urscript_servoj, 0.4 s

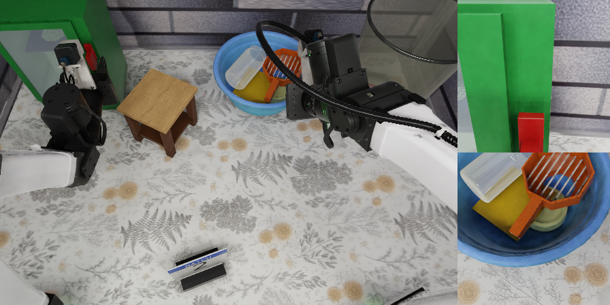R joints 23 90 73 -28 10 10, 416 -154 203, 70 11 -70, 16 -99 0, 0. L joints -9 102 44 59 -15 -1, 495 275 203, 99 11 0, 11 -99 0, 42. Camera -3 -2 709, 49 -2 -87, 0 -100 2
servoj([0.4047, 1.5711, 1.2665, -0.4864, 0.1735, 0.1800]) # right
rq_move(255) # right
servoj([-0.1528, 1.7871, 0.7593, 1.0287, -0.2570, -0.0184]) # left
rq_move(142) # left

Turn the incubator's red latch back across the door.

servoj([-0.1457, 1.8045, 0.7735, 1.0290, -0.2584, -0.0186]) # left
rq_move(141) # left
